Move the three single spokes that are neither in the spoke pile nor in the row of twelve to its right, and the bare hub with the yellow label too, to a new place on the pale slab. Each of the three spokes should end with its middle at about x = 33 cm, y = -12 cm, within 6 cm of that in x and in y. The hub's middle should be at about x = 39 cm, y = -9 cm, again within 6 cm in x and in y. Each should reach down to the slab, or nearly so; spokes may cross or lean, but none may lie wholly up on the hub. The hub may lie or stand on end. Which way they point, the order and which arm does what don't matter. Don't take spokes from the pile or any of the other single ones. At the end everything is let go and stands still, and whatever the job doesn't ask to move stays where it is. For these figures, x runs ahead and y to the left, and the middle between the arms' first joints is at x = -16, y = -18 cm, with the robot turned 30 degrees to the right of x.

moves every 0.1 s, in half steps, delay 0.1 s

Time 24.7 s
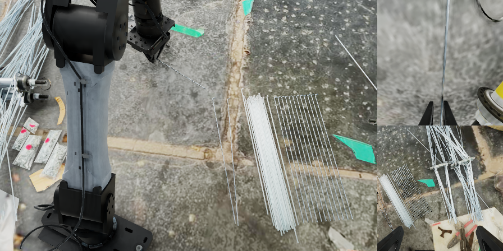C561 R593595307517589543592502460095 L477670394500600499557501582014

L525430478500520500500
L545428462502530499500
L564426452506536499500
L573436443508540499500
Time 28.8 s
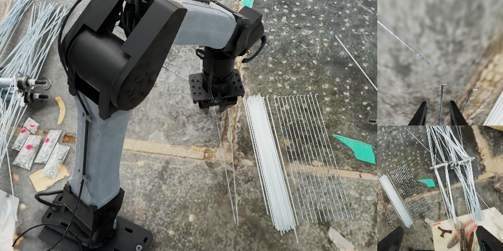C561 R593595307517589543592502460095 L512670358499600498599501516031

L507506497502506499469
L510506498502506499488
L512502497502508499500
L512500497502508499500
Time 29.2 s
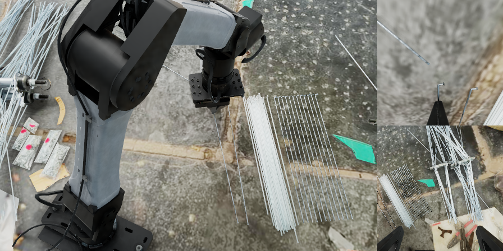C561 R593595307517589543592502460095 L511670358499600499599501516001

L509502496502506499500
L510488498502506499499
L510476498502506499499
L501446506502506499499
L492416517502506499499
L495422518503506497499
L494438511505506496499
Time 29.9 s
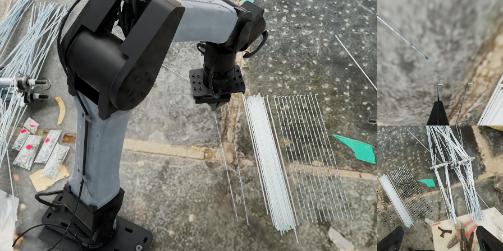C561 R593595307517589543592502460095 L511666359498600498599502515001

L496460500503506497499
L501470497502506499499
L503470501503506497499
L505470502505504496499
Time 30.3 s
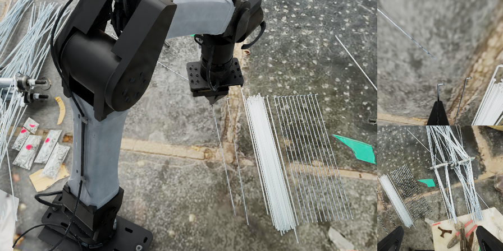C561 R593595307517589543592502460095 L510663359498600497599502515001

L507472506505504496499
L508478507505502496499
L506490504
hold
